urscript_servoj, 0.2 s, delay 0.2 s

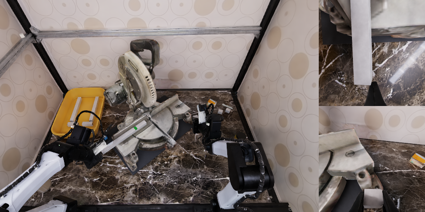R joints 2 92 35 33 -11 -4, 428 -260 112, 89 21 -41, 22 -97 -3, 25. L joints -17 63 41 -45 7 34, 227 214 102, 32 -23 -92, -78 -62 -12, 0. Camera -129 -65 882, 64 0 -77, -1 -100 -1
servoj([0.0318, 1.6064, 0.6032, 0.5756, -0.1852, -0.0638]) # right
rq_move(188) # right
servoj([-0.2948, 1.1055, 0.7168, -0.7864, 0.1157, 0.6017]) # left
rq_move(255) # left

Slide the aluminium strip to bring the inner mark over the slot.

servoj([-0.0708, 1.8096, 0.7490, 0.6636, -0.1348, -0.0410]) # right
rq_move(204) # right
servoj([-0.3612, 1.2104, 0.8046, -0.7159, 0.0861, 0.5251]) # left
